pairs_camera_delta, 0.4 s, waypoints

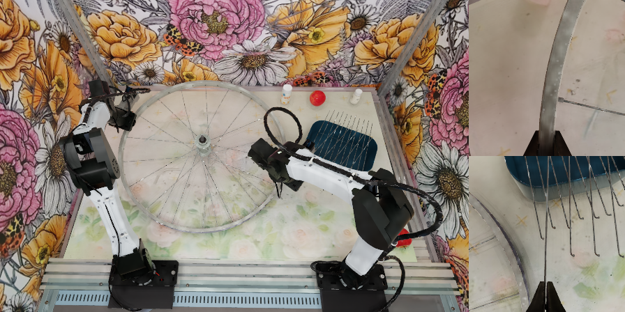R 192 58 914, 40 9 91, 74 55 -38, 3. L -387 -128 1074, 13 5 99, 93 34 -14, 13. Camera 928, -1 -51 -86

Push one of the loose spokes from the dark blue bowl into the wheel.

R: position x=-3 y=-7 z=-17 rotation rx=+1.8 ry=+0.2 rz=+1.2 grip=-3 | L: position x=+0 y=+0 z=+0 rotation rx=+0.8 ry=+0.4 rz=+0.1 grip=-5
